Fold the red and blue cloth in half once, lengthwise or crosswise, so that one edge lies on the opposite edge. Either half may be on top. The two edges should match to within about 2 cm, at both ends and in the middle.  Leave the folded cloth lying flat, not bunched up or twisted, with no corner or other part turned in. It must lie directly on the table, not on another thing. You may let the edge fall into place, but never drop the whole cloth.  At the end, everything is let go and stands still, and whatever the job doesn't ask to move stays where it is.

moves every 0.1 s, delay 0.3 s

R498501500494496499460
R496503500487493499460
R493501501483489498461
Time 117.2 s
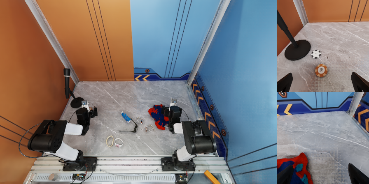C549 R560698382512544589599501485099 L396698383473538588596513524099

R492497503482488498482
R490502499479486498490
R490509495476486498500
R490510492475485498500
R490510492475485498500
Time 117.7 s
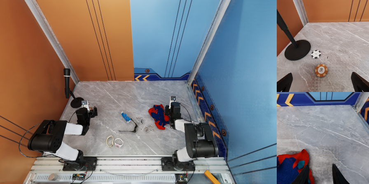C549 R559698383506557582600499493042 L396698383473538588596513524099

R490512491474485498500
R490515490474485498500
R490514488474485498500
R490512488474485498500
R491510488474485499500
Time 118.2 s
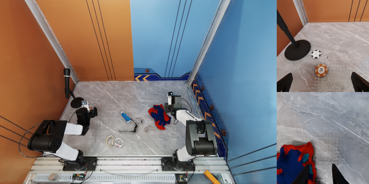C549 R556698384496578562599497511042 L396698383473538588596513524099

R491509488474485499500
R491509486474485499500
R491509484474485499500
R491508483474485499500
R491507483474486499500
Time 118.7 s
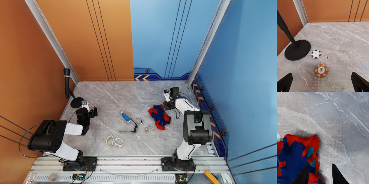C549 R554700385490592537596499527042 L396698383473538588596513524099

R493505483480489500500
R494504483486492501500
R494502483490495501500
R494500489494496502500
R494499494496497502500
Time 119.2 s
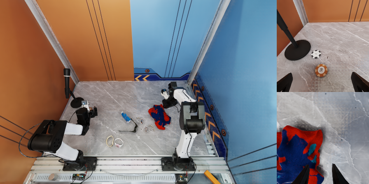C549 R554702383489598514593505538042 L396698383473538588596513524099

R494499496497497502500
R495500497497498501500
R495501498
R497501498
hold
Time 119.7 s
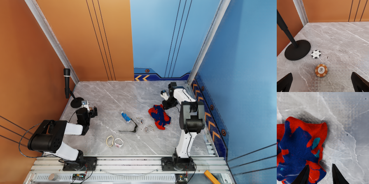C549 R553701381488599510592507540042 L396698383473538588596513524099

hold
hold
hold
R499507502
R498513502
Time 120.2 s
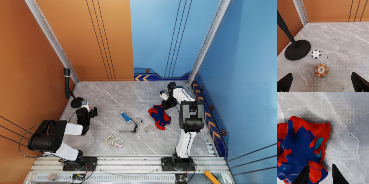C549 R552702381488599508591508540042 L396698383473538588596513524099

R498518501501500500500
R498517500
R499516498
R499514500
R499515499
R499516498
R499517498
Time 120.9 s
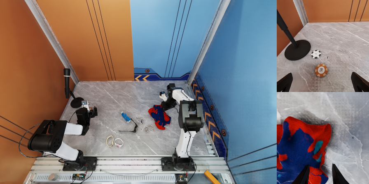C549 R552705381488599509591508541042 L396698383473538588596513524099

R499516498
R499513498
R499510497
R499507497
R499507497
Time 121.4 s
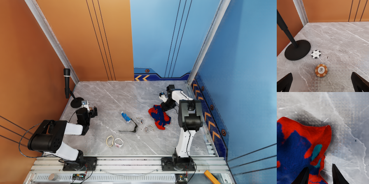C549 R552709382488599509591508541042 L396698383473538588596513524099

R499507496
R499507496
R500506496
R500503498
hold
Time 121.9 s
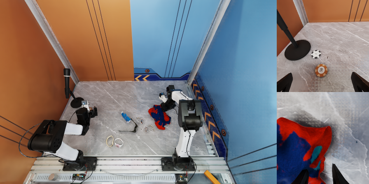C549 R552710381488599509591508541042 L396698383473538588596513524099

hold
hold
R500500500500501500460
R500500500500501500460
R501500500500501500480
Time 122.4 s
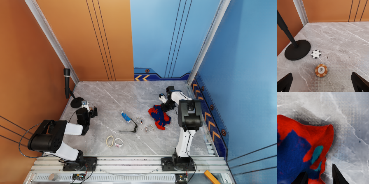C549 R552711381488599509591508541042 L396698383473538588596513524099

R501500499500500500492
R500500499500500500492
R501500499500500500492
hold
hold
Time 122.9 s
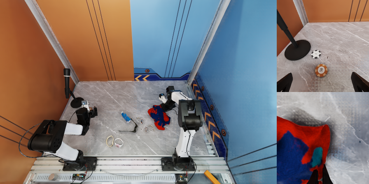C549 R551711381487599509591508541008 L396698383473538588596513524099

R501494500
R502490501499501499492
R505483502
R509477506
R516473510501500498492
R522471511
R520478509
R515487504
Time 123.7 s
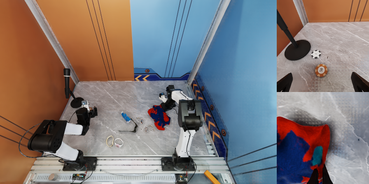C549 R552707382487599508591508540008 L396698383473538588596513524099

R507495500
R505497499
R504497501
R505497502
R504497502
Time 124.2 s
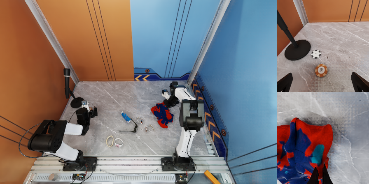C549 R556703384488599509592508539008 L396698383473538588596513524099

R503497502
R502498502
R501499502
hold
hold
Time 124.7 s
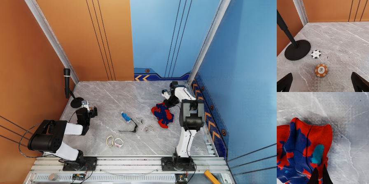C549 R557702384489599509591507541008 L396698383473538588596513524099

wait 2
R495490497502501498492
R489481495504501495492
R483476491505501492492
R475470487507501490492
R471476483508501488492
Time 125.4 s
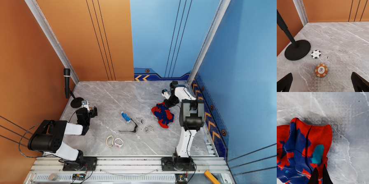C549 R557702384491599509591505541008 L396698383473538588596513524099

R472486481508503486492
R475497483509504483492
R478503486512505481492
R481507490514506479492
R484509493517506478492
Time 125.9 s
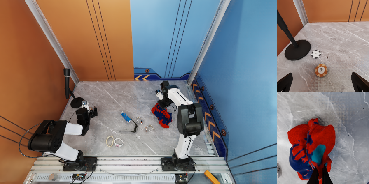C549 R544696378505599515588489545008 L396698383473538588596513524099

R486509496519506477492
R487510497519506476492
R487509498519506477492
R490510498517506479492
R495508496515506482492
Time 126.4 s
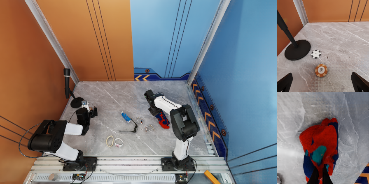C549 R534702372532591527580459544008 L396698383473538588596513524099

R501502498512506488492
R501500498511505490492
R501500498509504490492
R498502496508503490492
R496501496508503491492
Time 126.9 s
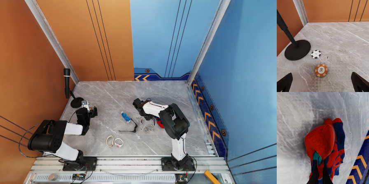C549 R528705371549579538571439536008 L396698383473538588596513524099

R496498497508503491492
R495496498508502492492
R497496498507502492492
R500496498506502494492
R502495499505502496492
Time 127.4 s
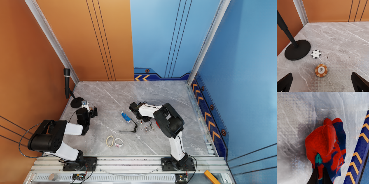C549 R525708370557571541564431532008 L396698383473538588596513524099

R503495499504501497492
R502495499504501497492
R502495499504501497492
R502496499503501498492
R502498499
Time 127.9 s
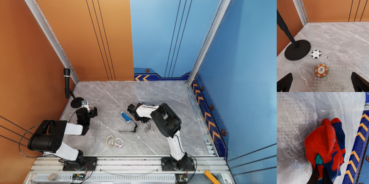C549 R525708370559569542563428530008 L396698383473538588596513524099

R502499500
hold
hold
hold
hold
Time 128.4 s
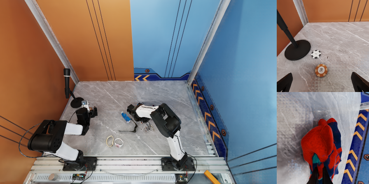C549 R525707370561566544561426527008 L396698383473538588596513524099

hold
hold
R499501498499500500516
R498500498499500500516
R492499495499500500514
R485499493
